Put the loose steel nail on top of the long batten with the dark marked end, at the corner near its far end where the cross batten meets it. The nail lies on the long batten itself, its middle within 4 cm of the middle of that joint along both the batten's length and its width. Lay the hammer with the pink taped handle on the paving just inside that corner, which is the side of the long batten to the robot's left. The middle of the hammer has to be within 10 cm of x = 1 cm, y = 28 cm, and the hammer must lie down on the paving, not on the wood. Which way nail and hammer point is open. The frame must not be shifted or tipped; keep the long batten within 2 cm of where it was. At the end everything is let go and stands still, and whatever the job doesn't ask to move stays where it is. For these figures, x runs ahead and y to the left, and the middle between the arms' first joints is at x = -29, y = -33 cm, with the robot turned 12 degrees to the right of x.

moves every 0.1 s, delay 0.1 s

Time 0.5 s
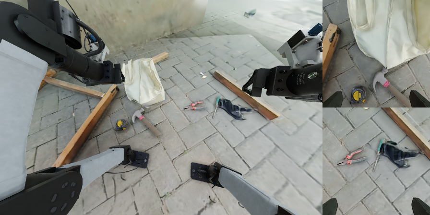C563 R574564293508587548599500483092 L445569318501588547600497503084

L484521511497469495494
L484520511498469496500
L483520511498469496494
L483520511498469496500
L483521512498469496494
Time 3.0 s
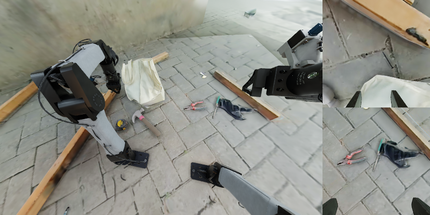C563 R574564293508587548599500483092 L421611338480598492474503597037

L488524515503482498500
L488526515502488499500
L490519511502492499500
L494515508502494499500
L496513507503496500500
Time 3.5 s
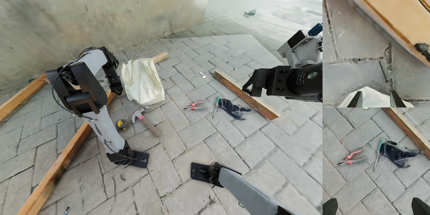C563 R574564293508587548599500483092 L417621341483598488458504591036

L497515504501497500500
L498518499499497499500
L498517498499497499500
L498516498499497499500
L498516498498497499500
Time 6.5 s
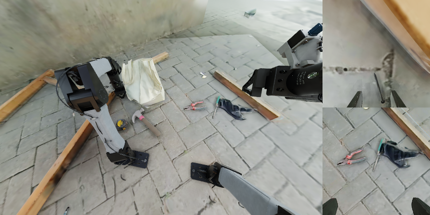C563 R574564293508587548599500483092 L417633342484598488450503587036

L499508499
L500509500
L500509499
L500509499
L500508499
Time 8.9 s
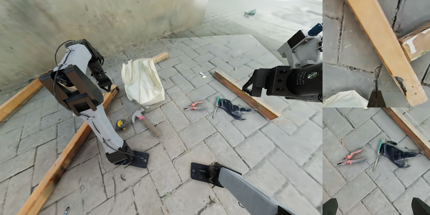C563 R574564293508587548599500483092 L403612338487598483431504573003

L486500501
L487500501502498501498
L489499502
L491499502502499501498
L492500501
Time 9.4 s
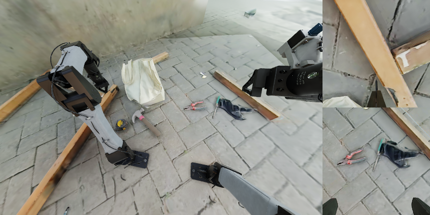C563 R574564293508587548599500483092 L398613337488598483428503569003

L492502500500499500498
L492502500
L495501502
L497497503
L499495504
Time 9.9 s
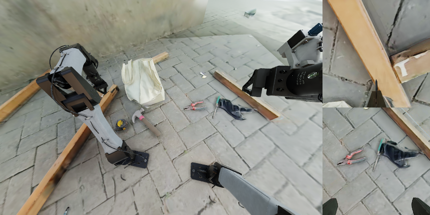C563 R574564293508587548599500483092 L396615336489598481427505568003

L499495504
L499496504
L499495504
L499495504
L499495504
L499495504
L498496504
L499496504
L499495504
L499495504
L499495504
L498496504
L498495504
L499495504
L499496504
L499495504
L499495504
L499496504
L499495504
L499495504
L499495504
L499495504
L497498505
L497501506
L496503506
L496505505
L496506505
L496506504
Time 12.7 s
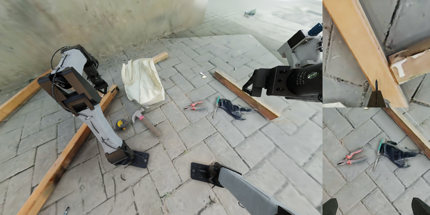C563 R574564293508587548599500483092 L395617338488598483426503567003

L496507504
L497507502
L499508501
L500508500
L501508499
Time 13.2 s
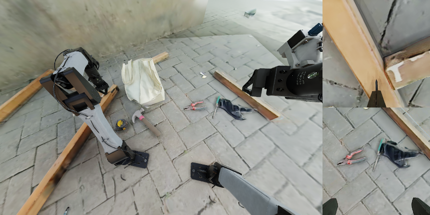C563 R574564293508587548599500483092 L394621339488598483426503567003

L500508500
L500508499
L500507500
L500500500500500500498
hold
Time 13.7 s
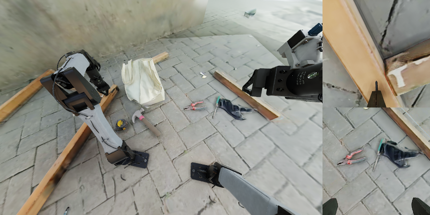C563 R574564293508587548599500483092 L394622339488598483426502567003

L500499500
L500498501
L500497501
L500497502
L500496502
L500496502
L500496502501500500520
L500496502501500500520
L500496502501500500513
L500496502
L500496502
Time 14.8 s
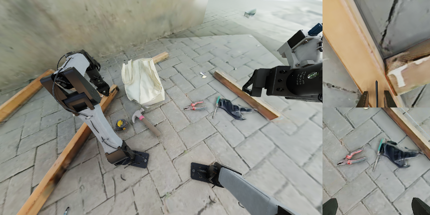C563 R574564293508587548599500483092 L394622339488598483426503567021

L500496502
L500489502
L499482502
L510474496502508501505
L522471489502515500505
L530472483502521500506
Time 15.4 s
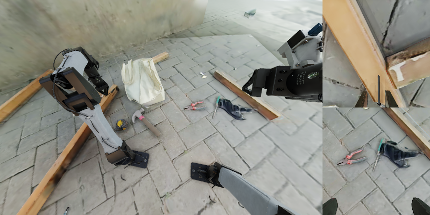C563 R574564293508587548599500483092 L396619336490598481428506569025

L533470486504525500500
L530477487504528500506
L526486487502529499505
L528491484501530498506
L532492482501531498500
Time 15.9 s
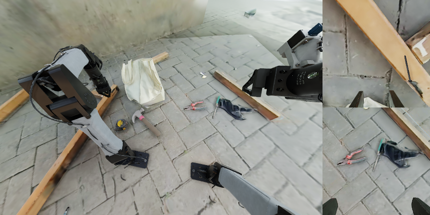C563 R574564293508587548599500483092 L407613330487598487451505587035

L537491480501531498506
L539490479502531498500
L540492478502531499506
L540493478502531499500
L539494477501531498506
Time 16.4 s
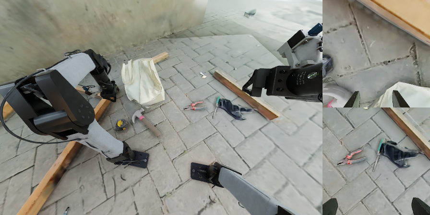C563 R574564293508587548599500483092 L420612323487599492482505598043

L538495477501530498500
L538496477502530498506
L539496478502530498500
L539497477502530498506
L538498478502529498500
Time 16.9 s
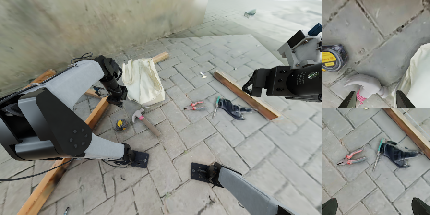C563 R574564293508587548599500483092 L437611313488599497522505597053

L535499479502529498506
L532499480502529498500
L528501482502529498506
L525502484502529498500
L526507483501524498500
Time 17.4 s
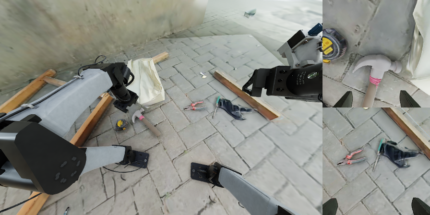C563 R574564293508587548599500483092 L450611306491600502554503584062

L527511482501518499500
L525512483501513499500
L516507487501508499500
L508509492502504499500
L504512495503502499500
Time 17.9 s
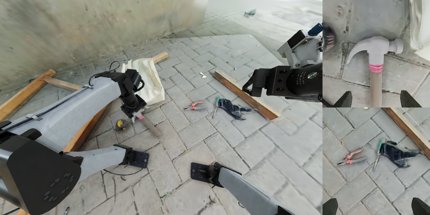C563 R574564293508587548599500483092 L458615301493600502567503574062

L503514494
L502512494
L502510495
L502509495
L502509495
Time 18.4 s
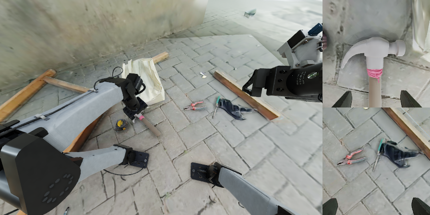C563 R574564293508587548599500483092 L458620301493600504568502574062

L503510495
L503509495
L502506495
L502504495
L502503496
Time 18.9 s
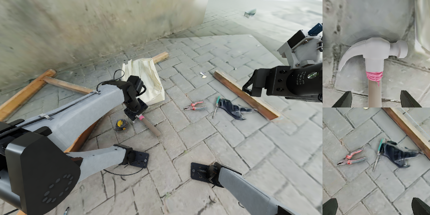C563 R574564293508587548599500483092 L458622301494600504568501574062

L502503496
L502503496
L502503496
L502503496
L501502497
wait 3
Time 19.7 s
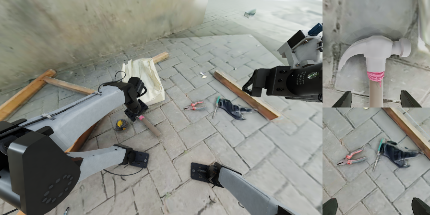C563 R574564293508587548599500483092 L458623300493600503568502573062

hold
hold
hold
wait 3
L501511498500500501500
L501522495499499502500
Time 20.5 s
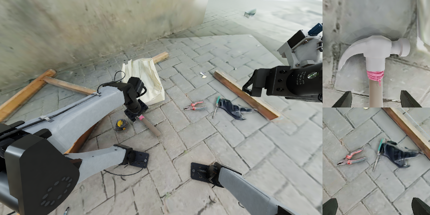C563 R574564293508587548599500483092 L459624300494600506569500573062

L499531493
L497534495498498502500
L496530496497499502500
L496523495496499503500
L496514497497499502500
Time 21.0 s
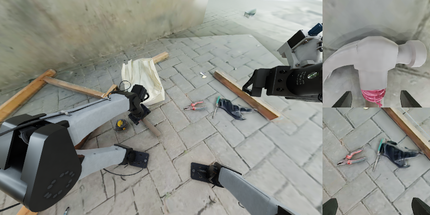C563 R574564293508587548599500483092 L460634299494600506569499573062

L496510498498499502500
L497507498498499502460
L497506498498499502460
L496505498497499502460
L497505499498499502474
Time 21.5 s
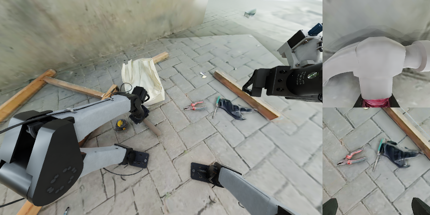C563 R574564293508587548599500483092 L459636299494600506569500573025

L497504499498499502475
L497504499498499502475
L495494494498499502490
L493485490498499502490
L489467487
L487452492
L486442502507500500490
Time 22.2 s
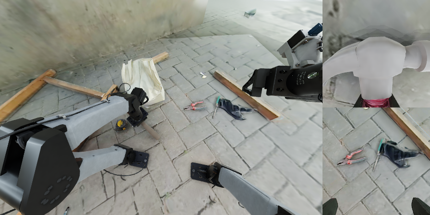C563 R574564293508587548599500483092 L457631289492600496568508573025

L485436513509500500490
L490452518510501500490
L494471518508501501490
L496484514506501502490
L496486513505500502490
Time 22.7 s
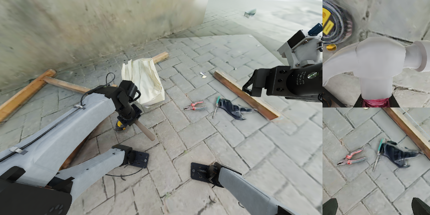C563 R574564293508587548599500483092 L454618289494600500568504573025

L496486513505500502490
L496486513505500502490
L496486513505500502490
L496487513505500502490
L496486513505500502490
L496488511504500502490
L496490510504500502490
L495490510504500502490
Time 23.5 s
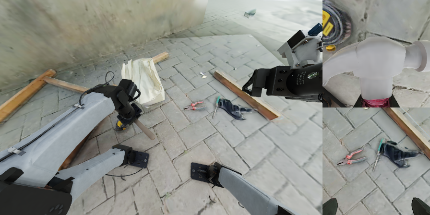C563 R574564293508587548599500483092 L454617290494600501568503573025

L495491510504500502490
L496491509504500502490
L496491509503500502490
L496491508503499502490
L496491509504499502490
L496490510504499502490
L496490509504500502490
L496491509504500502490
L496491509504500502490
L496491509503499502490
L496491508503499502490
L496491509504499502490
L496491509504500502490
L483486516503500502490
L470482522503500502490
L471482524504500502490
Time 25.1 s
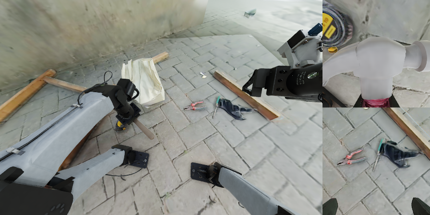C563 R574564293508587548599500483092 L450616292494600501566503575025

L469484523503503502490
L465485522502504502490
L459483524502504502490
L470485519502505502490
L469487517502507502490
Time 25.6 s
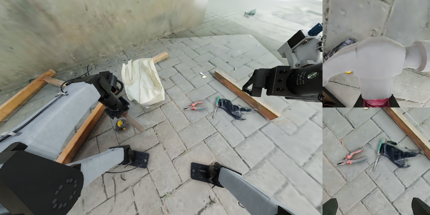C563 R574564293508587548599500483092 L438613298494600502565502576025

L465488517502507501490
L457487519502507501490
L467488516503507502490
L468489514503511501490
L463490514503514501490
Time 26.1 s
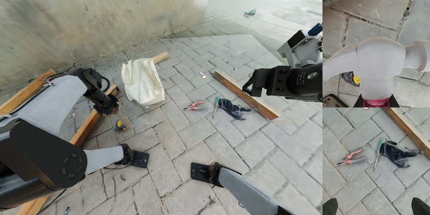C563 R574564293508587548599500483092 L426611301495600502568502573025

L454491516503516501490
L464491514503514502490
L465491514504514502490
L461491514504514502490
L453491515504514501490
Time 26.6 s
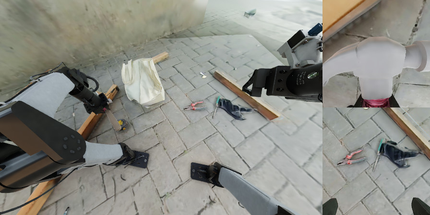C563 R574564293508587548599500483092 L410611304497600502578501563025

L461492514504512502490
L462492513505512502490
L460492513505513501490
L452492514505513501490
L462492512504511501490
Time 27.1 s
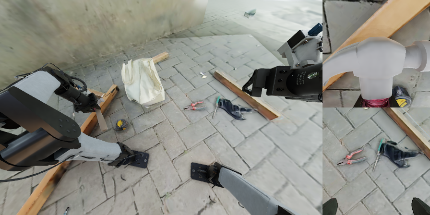C563 R574564293508587548599500483092 L394611306497600503585501553025

L464492511504512501490
L462491512504512501490
L454492514505513501490
L462493511504510501490
L464493510504511501490
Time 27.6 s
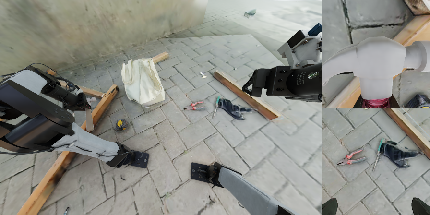C563 R574564293508587548599500483092 L380612308498600503590501544025

L461492511505512501490
L454492512505513501490
L462493510505510501490
L464497510505512501490
L462500511505515500490
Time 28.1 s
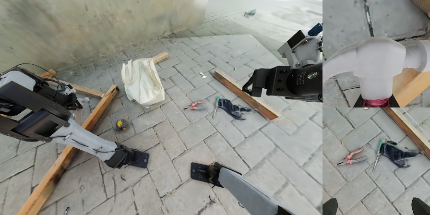C563 R574564293508587548599500483092 L365612309499600503595500532025

L458503512506516500490
L461514510506512501490
L467522509505508501490
L474523509505505501490
L481526510506503501490
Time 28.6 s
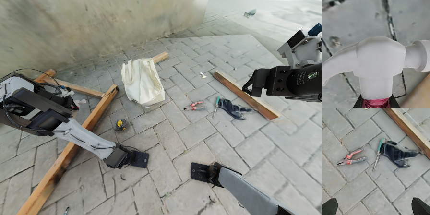C563 R574564293508587548599500483092 L351622311501600503598498520025

L488528508506502501490
L495525505505501500490
L503526501503501497490
L504518501503500497490
L502511502504500498490
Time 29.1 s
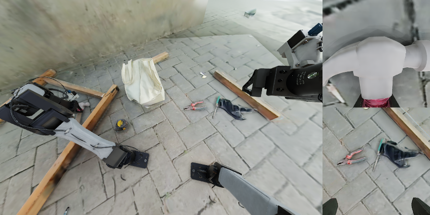C563 R574564293508587548599500483092 L348631312498600505598501518025

L502512502503500497490
L502513502503500497490
L502513502503500497528
L502513502503500497528
L503512501502500496522
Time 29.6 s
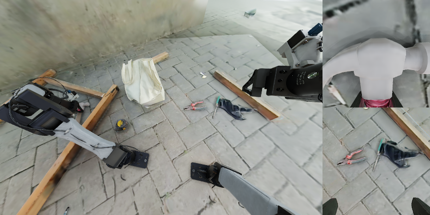C563 R574564293508587548599500483092 L348632313496600507598502518041

L505511498501500495500
L505511498501500495500
L505511498501500495500
L505498498501500496500
L505486498501500496500
L502466499501500497500
L495448504503500500500
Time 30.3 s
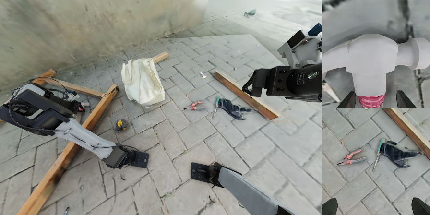C563 R574564293508587548599500483092 L350627311501600504598498518052

L492452506504500501500
L494468505504500500500
L497495503502500497500
L498509502501500496500
L499514501500500496500
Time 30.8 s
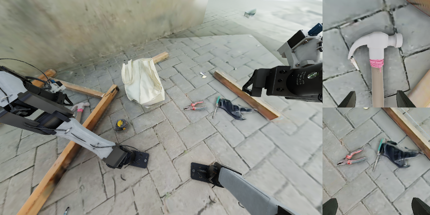C563 R574564293508587548599500483092 L348609313496600508598503518052

L499512501501500496500
L499511501501500496500
L500511501501500496500
L499511501501500496500
L500511500501500496500
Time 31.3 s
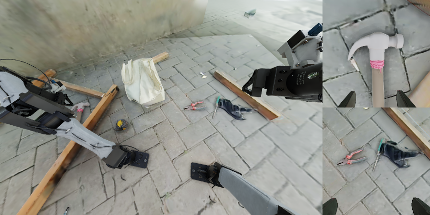C563 R574564293508587548599500483092 L348610313496600508598502518052

L500511501501500496500
L501511500500500496500
L501511500500500496500
L500511500501500496500
L500511500501500496500
